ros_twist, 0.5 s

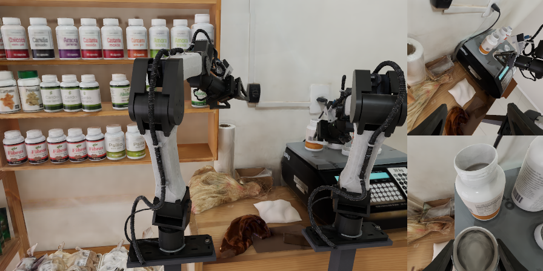R 337 -323 272, 80 2 -60, -10 -98 -17, 48. L 299 8 423, 40 -76 -51, -63 -63 45, 73. Camera -610 228 604, 95 -12 -30, -12 -99 0

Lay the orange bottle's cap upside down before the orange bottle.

right_twist: {linear: {x: 0.004, y: -0.007, z: -0.032}, angular: {x: -0.05, y: 0.03, z: 0.02}}
right_gripper: {position: 0.005}
left_twist: {linear: {x: -0.070, y: 0.197, z: 0.021}, angular: {x: 0.60, y: 0.21, z: 0.50}}
left_gripper: {position: 0.074}
